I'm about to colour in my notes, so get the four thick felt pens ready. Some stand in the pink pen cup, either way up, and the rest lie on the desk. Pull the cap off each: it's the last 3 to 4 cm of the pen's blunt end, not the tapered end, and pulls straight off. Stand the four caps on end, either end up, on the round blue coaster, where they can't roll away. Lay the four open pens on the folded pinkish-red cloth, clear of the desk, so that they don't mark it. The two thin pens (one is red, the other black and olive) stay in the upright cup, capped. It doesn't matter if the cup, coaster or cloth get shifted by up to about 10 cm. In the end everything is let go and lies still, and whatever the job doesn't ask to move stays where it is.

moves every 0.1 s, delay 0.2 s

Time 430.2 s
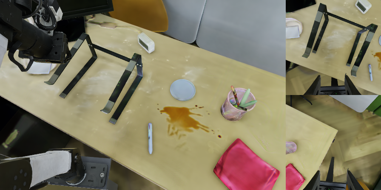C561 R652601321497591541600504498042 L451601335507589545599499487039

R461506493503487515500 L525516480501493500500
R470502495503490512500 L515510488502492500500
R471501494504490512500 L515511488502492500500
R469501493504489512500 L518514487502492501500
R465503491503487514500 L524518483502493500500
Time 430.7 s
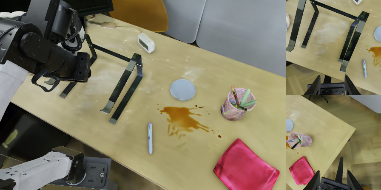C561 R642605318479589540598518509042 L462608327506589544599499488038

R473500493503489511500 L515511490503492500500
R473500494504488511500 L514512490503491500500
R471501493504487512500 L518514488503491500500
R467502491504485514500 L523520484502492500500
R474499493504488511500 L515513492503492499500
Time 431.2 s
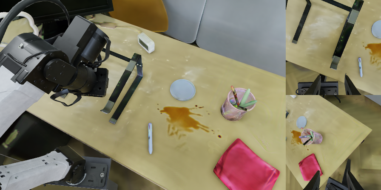C561 R631609315462585536592532522042 L474616319504590543599501488038

R473498493504488512500 L514515493503491499500
R471499492505487513500 L518519491503492499500
R468501490504485514500 L523524486502493500500
R474498491504488511500 L515517492502493500500
R474498491504488512500 L515518493503492500500
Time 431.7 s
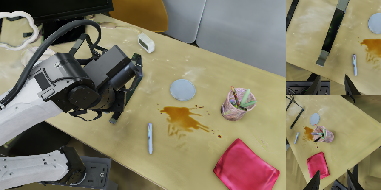C561 R624611313448579532585542532042 L482624313504591542600500490038

R473498491504487513500 L518521491503493499500
R469500489504485514500 L522528487502494500500
R475498491504488512500 L514520492502494500500
R475498490503488512500 L514520493502494500500
R473497490504487513500 L518522492503495499500
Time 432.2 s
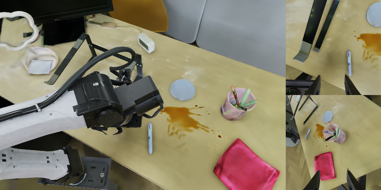C561 R615614311435571525573552543042 L491634307502591541600501495038

R470499488504485515500 L521529488502496500500
R477497489503489512500 L513522492502496501500
R476497488502488513500 L512522492503495500500
R473498488503487514500 L516524491503496499500
R469500486502486515500 L519531488502496501500
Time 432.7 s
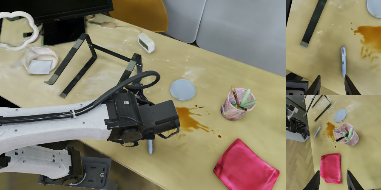C561 R607616309425563518562559552042 L498643303501591541600500497038

R477498488500489512500 L512523493502496501500
R475498486499489513500 L509525495503496500500
R471500487500488515500 L508530496503497499500
R469503484497487515500 L507535495502498501500
R465505481495486516500 L501532498502498503500
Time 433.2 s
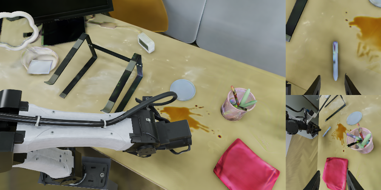C561 R597619307415552510545562565042 L506655298502591541600499499038

R463506480495485516500 L499525500502498502500
R466507478492486514500 L498520501
R472507479490489511500 L498514501
R477505482490491508500 L498510501
R481505484490492506500 L499507501
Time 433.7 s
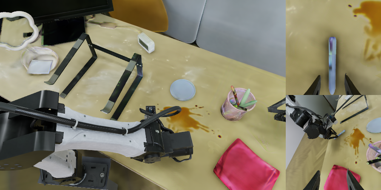C561 R583622303407536496522564573042 L506666298499591541600501501038

R485504487492493505500 L499505501
R488504488493494504500 L499505501
R490503489494495504500 L499504502
R493502491495496503500 L499503502
R494502491495496502500 L499504501
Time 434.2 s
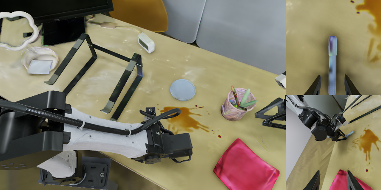C561 R577624300405529489513568572042 L506668298499591541600501501038

R493502491496496502500 L499505502
R492502491497495502500 L498505501
R493503491496496502500 L498505501
R495503492497497501500 L499503502
R497502493497497501500 L498503502
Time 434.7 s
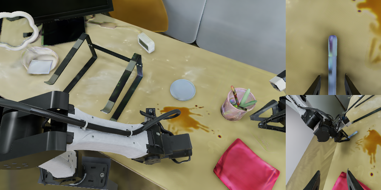C561 R574624299405527486509570571042 L506669298499591541600500501038

R499501495498498500500 L498503501
R499501495 L498503501
R499500495 L498503501
R499500495 L498503501
R500500496 L497503500
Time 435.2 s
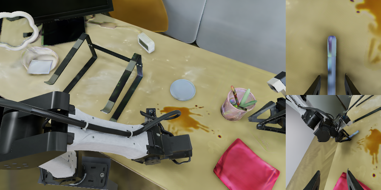C561 R573625298405527485509571570042 L507669298499590543600500500038

R500500497 L497503500
R500500497 L497503499
R500500497 L497503499
L497503499
L497503499
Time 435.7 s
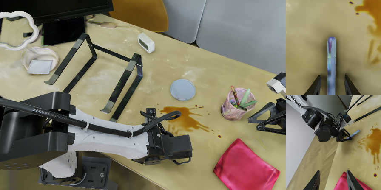C561 R573625297405527484508571570042 L507669298499590543600500501038

L497503499
L497503499
L497503499499500501461
L497503499499500501461
L498503497498500501486
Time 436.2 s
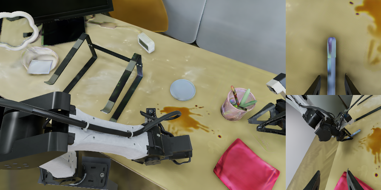C561 R573625297405527483508572569042 L506669299499590544600500501014

L498502497498500501487
L498502497498500501487
L498502497498500501487
L501494496
L503486495498501501490
L515475492503506500490
L531464490507512497490
L533466494508511495490
L531468497511512496490
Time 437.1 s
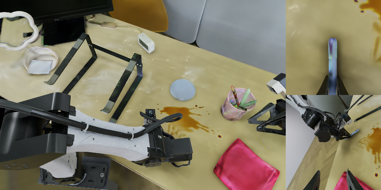C561 R573625297405527483508571569042 L507666295498589545600505496013

L530469497514515498490
L535467495517519499490
L536466496518520499490
L534467497519520499490
L534467497519520500490
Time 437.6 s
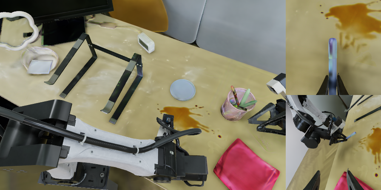C561 R573625297405527483508571570042 L517658291508582557597506477013

L534468497519521500490
L537467496519521499490
L536467495519521499490
L536466494520521500490
L537466493520521500490
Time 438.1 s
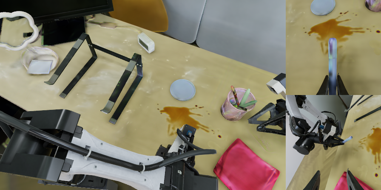C561 R573625297405527483508571570042 L528653288523570568588514455013

L539465492520521501490
R492503497 L539464491519520502490
R483507494 L539464490519518502490
R475512493 L532468493515514501490
R473519496496503498500 L523472495512509501490
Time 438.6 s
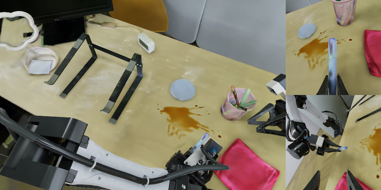C561 R570624294405524481503569573042 L542646284543555572573526437013

R475522499494505496500 L516476498508506501490
R482519502494506496500 L515477497506504499490
R485516504496506496500 L513479498504503497490
R486513505497506497500 L512480498503502496490
R487513505498505497500 L510480498502501497490
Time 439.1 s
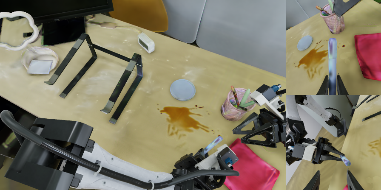C561 R561628290405524479502570571042 L545644283545552573567533434013

R489512505498505497500 L509481498502501497490
R492510506498505497500 L509481498502501496490
R492509506499504498500 L508482498502501497490
R491509506499504499500 L507484499502500497490
R492509505499504498500 L504488499
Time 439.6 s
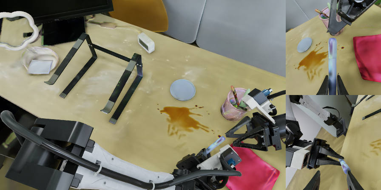C561 R558630289405524480504571571042 L546643283546551573567534434013

R492511503498503497500 L504489500501500497490
R493511502498502497500 L504490501500499497490
R495509503498502498500 L501495503
R496505506500503499500 L498499502
R497505507500503499500 L498501501
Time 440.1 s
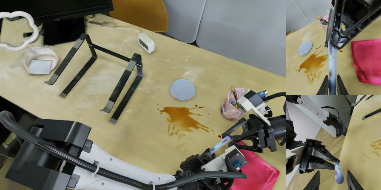C561 R556632288405525480504572570042 L548640282548549573568533434013

R497506506500503498500 L498501500
R498505507500503498500 L498501500
R498503506 L498501500
R498502504 L498501500
R499500503 L498501500
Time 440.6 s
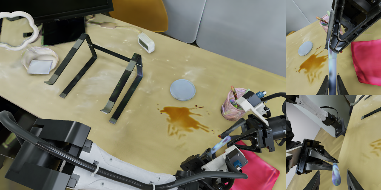C561 R555633289405526482507572569042 L548639282548549573568533434013

R499498502 L498502500
R499497501 L499503500
R499496501 L499504500
R499496501 L499504500
R499496501 L499503500
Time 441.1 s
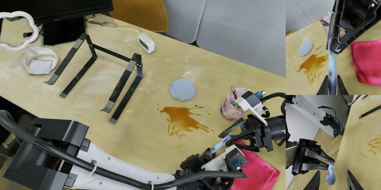C561 R555634290405527483508572569042 L548639282548549573568532434013

R499496501 L499503500
R499496501 L498503501
R499497501 L499502501
R499498501 L499502501
hold
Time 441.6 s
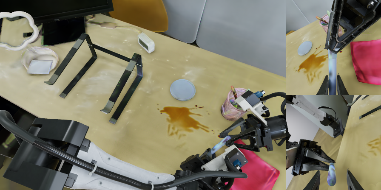C561 R555633290405527483508572569042 L548639282548549573568532434013

hold
hold
hold
R500500500500500501460
R500500500500500501460
R500501499499500500481
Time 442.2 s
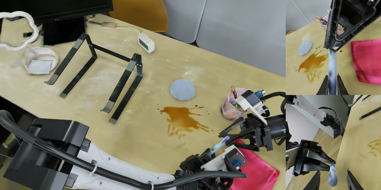C561 R555633290405526483507571570018 L548640282548549573568532434013

R501501499499500500487
R501501499499500500487
R501502499499500500487
R502501500 L497502498
R504500501 L495504496
R505498501 L493506494
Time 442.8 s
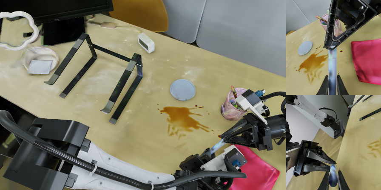C561 R555633290405526483507571570013 L547640282548549573568532434013

R507497501 L490508493
R508495502 L486510492
R510493504 L484511491
R512491507 L480513491
R514490509 L477515490502500502490
R511491506 L484510493
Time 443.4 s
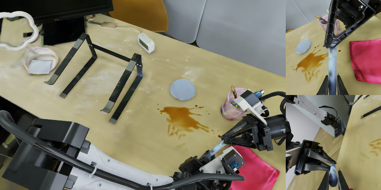C561 R556633290405527482507572569013 L546642280548550572568530433013

R507492500 L494499493501499496490
R506493500 L495497493501499496490
R506492501 L494497492501500497490
R505491501 L495497494501500497490
R505491501 L495497494502500497490
